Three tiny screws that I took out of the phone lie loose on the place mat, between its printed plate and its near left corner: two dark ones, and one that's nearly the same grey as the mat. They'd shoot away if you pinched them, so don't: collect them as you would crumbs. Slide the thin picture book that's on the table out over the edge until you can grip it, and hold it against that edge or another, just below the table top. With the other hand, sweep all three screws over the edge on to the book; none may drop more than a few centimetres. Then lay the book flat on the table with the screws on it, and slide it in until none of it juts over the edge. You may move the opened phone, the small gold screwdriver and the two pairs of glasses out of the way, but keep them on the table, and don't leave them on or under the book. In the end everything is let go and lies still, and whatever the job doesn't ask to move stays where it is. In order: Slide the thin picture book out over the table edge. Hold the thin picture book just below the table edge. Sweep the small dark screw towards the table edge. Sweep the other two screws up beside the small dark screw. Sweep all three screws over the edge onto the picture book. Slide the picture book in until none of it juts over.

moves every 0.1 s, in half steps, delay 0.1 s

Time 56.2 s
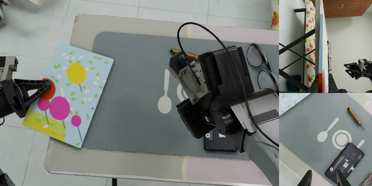C569 R525684313477591534582500557041 L447713339591504542505400498025

R500504500 L512512489
R500506500 L512512487495502498500
R501506502 L512512487492502497500
R503506501 L489510488489492497500
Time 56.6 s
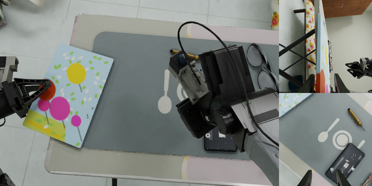C569 R525683313476591534582500557041 L448713338591504542505400497035

R500504500 L468506490487482496500
L444506488489470497500
L429504489495464498500
L450504494498474501500
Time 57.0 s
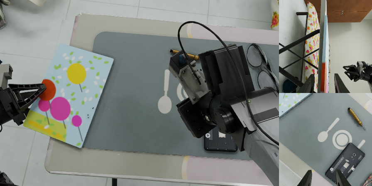C569 R525684313476591534582501557041 L443714336586504551502400504035

L454500499498480510500
L456500502494482514500
L457500504496482518500
L462500508492488529500
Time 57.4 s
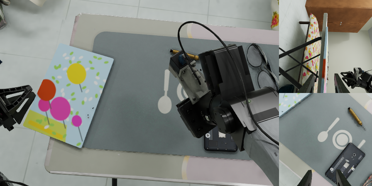C569 R525684313476591534582501557041 L436713336579504561500400506035

L467506510482494531500
L471516510480496535500
L472532512487498540500
L478542509487498540500
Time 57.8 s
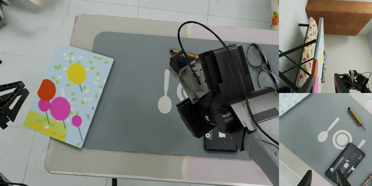C569 R525684313476591534582501557041 L434708336577504563498400508035

L487548505485500537482
L493548504483502538482
L499548503483504538491
L503550501483506538494
